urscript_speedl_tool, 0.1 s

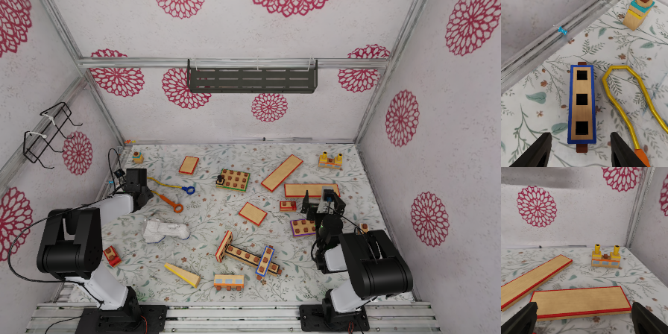R 238 753 488, 11 6 99, 99 -3 -10, 92. L -458 820 532, -47 71 52, 74 -1 68, 57. Camera 890, -1 77 63, 100 1 0

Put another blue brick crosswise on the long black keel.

speedl(in_tool([0.000, 0.000, 0.000, 0.00, 0.00, 0.00]), a=5) # right
rq_move(0) # right
speedl(in_tool([0.002, 0.004, 0.000, 0.00, 0.00, 0.00]), a=5) # left
rq_move(99) # left
